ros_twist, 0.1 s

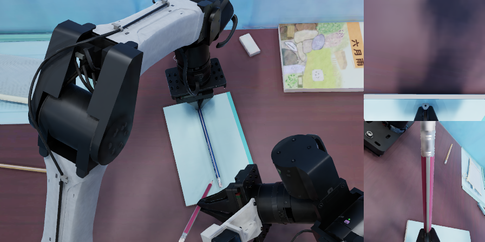R 127 16 95, 7 87 -48, 74 28 62, 6. L 347 34 19, -13 -2 -99, 25 -97 -1, 6. Camera -3 6 699, 42 8 -91, 3 -100 -7

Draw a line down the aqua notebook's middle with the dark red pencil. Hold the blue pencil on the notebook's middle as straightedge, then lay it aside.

right_twist: {linear: {x: 0.002, y: 0.004, z: 0.002}, angular: {x: 0.00, y: 0.00, z: 0.00}}
right_gripper: {position: 0.000}
left_twist: {linear: {x: 0.000, y: 0.004, z: -0.002}, angular: {x: -0.02, y: 0.00, z: 0.05}}
left_gripper: {position: 0.000}
